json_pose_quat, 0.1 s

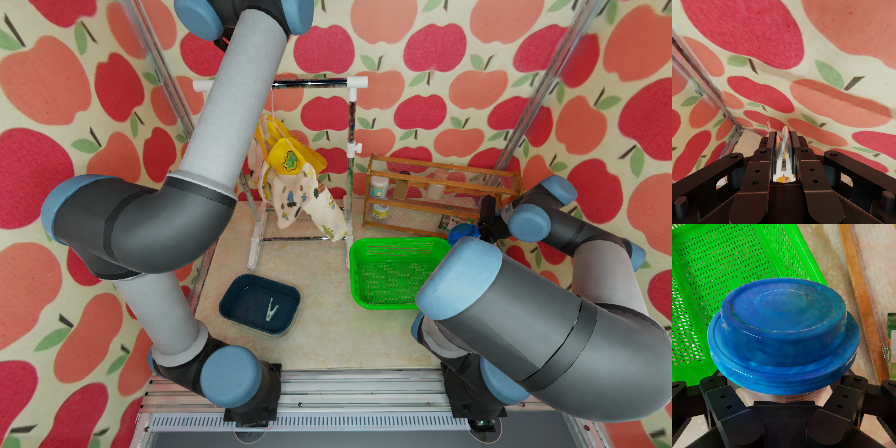R 361 -354 188, 12 35 -93, 91 -41 -4, 74. L 664 308 636, 52 27 -81, 44 -90 -1, 11. Camera -137 63 893, 65 1 -76, -1 -100 -2
{"right": {"position": [0.361, -0.354, 0.188], "rotation": [0.115, -0.828, -0.529, -0.147], "gripper": 0.074}, "left": {"position": [0.664, 0.308, 0.636], "rotation": [0.074, -0.927, -0.215, -0.298], "gripper": 0.011}}

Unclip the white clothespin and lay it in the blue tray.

{"right": {"position": [0.362, -0.244, 0.210], "rotation": [0.209, -0.766, -0.535, -0.289], "gripper": 0.034}, "left": {"position": [0.579, 0.332, 0.690], "rotation": [0.078, -0.909, -0.200, -0.357], "gripper": 0.000}}
